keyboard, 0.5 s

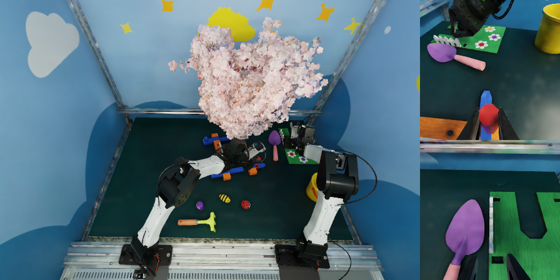R 441 801 672, 0 63 78, 100 0 0, 32. L 240 768 516, 85 45 27, 29 1 -96, 17. Camera 870, 1 77 64, 100 -1 0

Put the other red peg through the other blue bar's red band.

L> d1 f24 w13 e1 l2 x17
